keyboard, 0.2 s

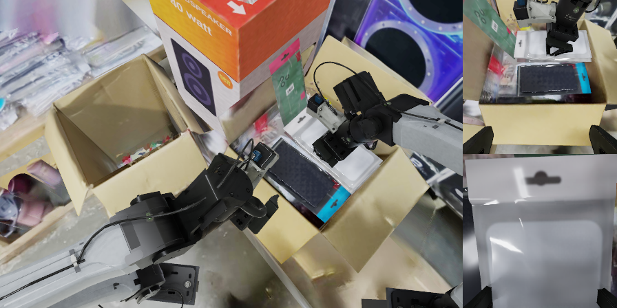R 213 725 334, -20 95 23, 74 0 67, 82. L 26 584 190, 54 65 53, 70 0 -72, 92. Camera 1200, -3 92 39, 100 3 0

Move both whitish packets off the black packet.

R> d7 f10 w6 x14
